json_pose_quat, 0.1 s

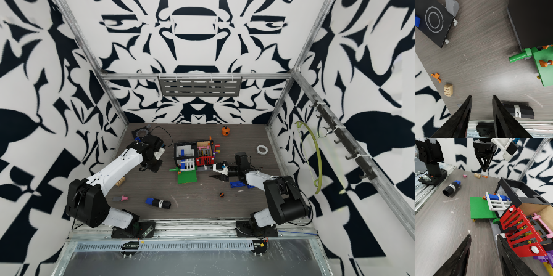R 259 -84 121, 14 93 -35, 97 -5 24, 43. L 281 237 143, 23 16 -96, -38 -89 -24, 38. Camera -129 -46 891, 63 -2 -77, -1 -100 1
{"right": {"position": [0.259, -0.084, 0.121], "rotation": [0.313, -0.547, -0.613, -0.476], "gripper": 0.043}, "left": {"position": [0.281, 0.237, 0.143], "rotation": [0.106, -0.968, 0.207, -0.098], "gripper": 0.038}}

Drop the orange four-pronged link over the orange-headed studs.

{"left": {"position": [0.296, 0.308, 0.139], "rotation": [0.132, -0.929, 0.345, 0.030]}}
